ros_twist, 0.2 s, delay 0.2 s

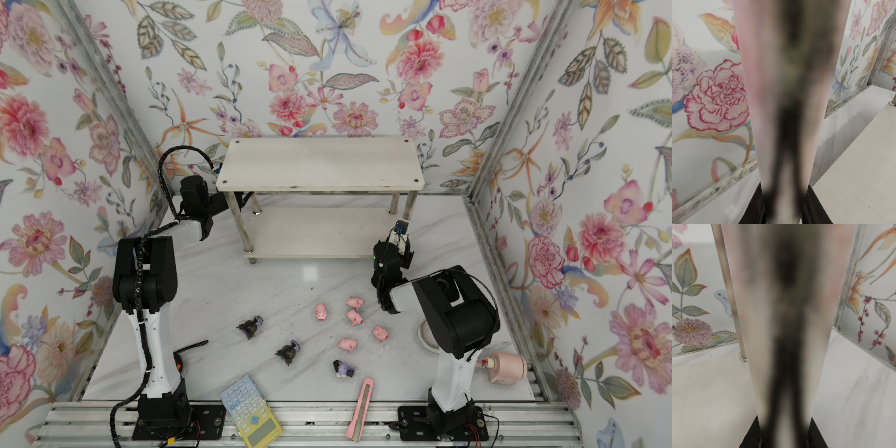R 454 -250 128, 90 -40 -15, -41 -91 0, 23. L 608 211 178, 73 -66 -15, -67 -74 1, 24. Camera -125 -57 876, 64 0 -77, 0 -100 0

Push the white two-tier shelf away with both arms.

right_twist: {linear: {x: -0.002, y: 0.001, z: 0.000}, angular: {x: 0.00, y: 0.00, z: 0.02}}
right_gripper: {position: 0.018}
left_twist: {linear: {x: 0.000, y: 0.000, z: 0.000}, angular: {x: 0.00, y: 0.00, z: -0.02}}
left_gripper: {position: 0.018}
